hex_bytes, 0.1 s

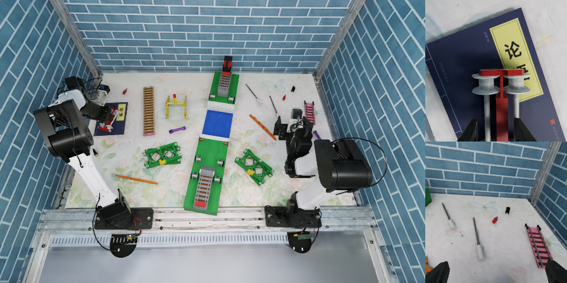R 338 765 542, 14 17 98, 98 -13 -12, 92. L -446 839 595, 8 93 37, 96 2 -26, 37. Camera 890, 2 87 49, 100 -2 0

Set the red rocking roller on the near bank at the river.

8008008008008008000008017FA8018008008009C9
